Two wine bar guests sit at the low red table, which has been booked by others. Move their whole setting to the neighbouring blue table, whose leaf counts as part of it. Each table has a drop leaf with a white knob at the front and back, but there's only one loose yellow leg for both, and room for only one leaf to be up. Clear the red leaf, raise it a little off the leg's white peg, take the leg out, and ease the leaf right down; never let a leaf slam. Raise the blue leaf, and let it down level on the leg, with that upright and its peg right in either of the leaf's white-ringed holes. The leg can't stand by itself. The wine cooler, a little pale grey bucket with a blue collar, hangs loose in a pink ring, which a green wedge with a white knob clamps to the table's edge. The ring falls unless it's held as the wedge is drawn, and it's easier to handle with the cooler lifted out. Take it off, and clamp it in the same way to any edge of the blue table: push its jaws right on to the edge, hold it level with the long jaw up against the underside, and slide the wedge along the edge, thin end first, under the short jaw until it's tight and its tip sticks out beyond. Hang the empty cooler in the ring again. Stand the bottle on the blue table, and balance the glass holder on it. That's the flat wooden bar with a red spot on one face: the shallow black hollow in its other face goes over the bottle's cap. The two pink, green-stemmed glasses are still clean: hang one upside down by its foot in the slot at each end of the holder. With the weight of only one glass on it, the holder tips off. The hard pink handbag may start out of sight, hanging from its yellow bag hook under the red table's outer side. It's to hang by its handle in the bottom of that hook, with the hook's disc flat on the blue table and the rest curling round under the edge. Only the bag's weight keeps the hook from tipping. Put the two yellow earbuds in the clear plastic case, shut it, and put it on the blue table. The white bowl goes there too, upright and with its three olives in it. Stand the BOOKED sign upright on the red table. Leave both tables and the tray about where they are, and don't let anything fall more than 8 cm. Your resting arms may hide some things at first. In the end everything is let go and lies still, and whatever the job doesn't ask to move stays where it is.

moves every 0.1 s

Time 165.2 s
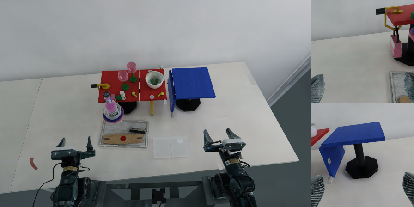C557 R565680330486516598599512512100 L414688324487523596599511510100

R487498504497493499480
R473495507494485499480
R450490513492475497489
R434484518492469495500
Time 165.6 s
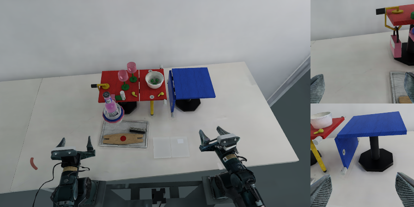C557 R555681331469526591595512529081 L414688324487523596599511510100

R421482521493468494500
R415482522495470494500
R413483522499474495500
R412484522501477496500
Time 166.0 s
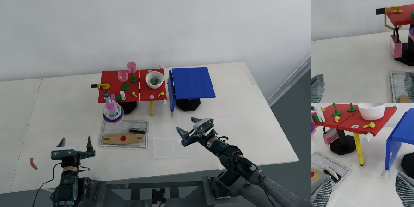C557 R527677337442537573580509559081 L414688324487523596599511510100

R412486521504480498500
R412486520506482500500
R411487519508484503500
R410488518508485504500
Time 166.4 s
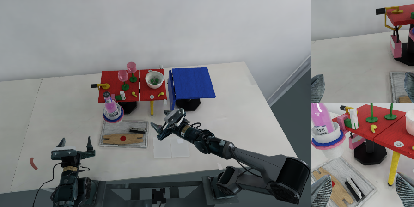C557 R499675343430536561567505574081 L414688324487523596599511510100

R412487518510487507500
R415487517511488508500
R425488514510490509500
R434489511509491509500
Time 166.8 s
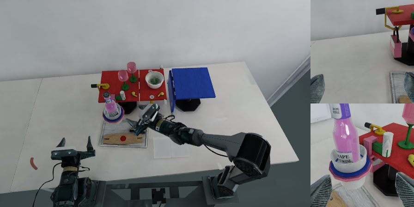C557 R472674348420526554557502582081 L414688324487523596599511510100

R450491507508493508500
R461492505506495506500
R477493502504497504500
R488494501503498503500
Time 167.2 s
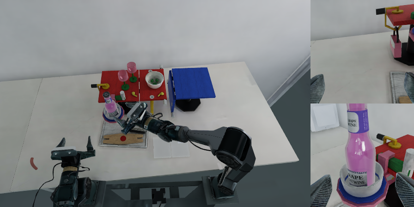C557 R461673350417520552553501585081 L414688324487523596599511510100

R495495500502499502500
R496495500
R496496500
R496496500
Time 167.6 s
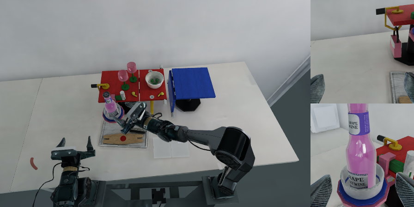C557 R460673350416519552553501585081 L414688324487523596599511510100

R497497500
R498497499
R499498499
hold
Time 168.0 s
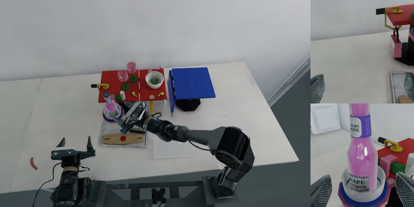C557 R460672350416518551552501585081 L414688324487523596599511510100

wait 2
R490500506501499501500
R479500512
R474501516
R475503517
